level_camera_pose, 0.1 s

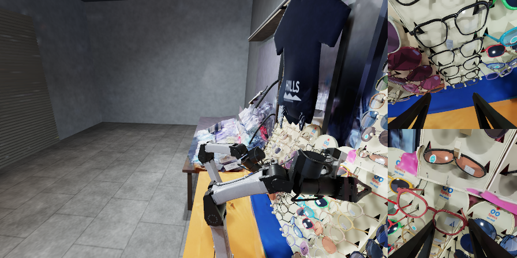R 492 339 492, 99 10 7, 10 -41 -91, 60. L 416 571 882, 77 62 -13, -31 20 -93, 77. Camera 860, 0 30 95, 100 0 0
R623585373599510507510459409060 L604643470577562487469520407077

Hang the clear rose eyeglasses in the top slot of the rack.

R619585373599509507510458410054 L606637464590543489477523405076
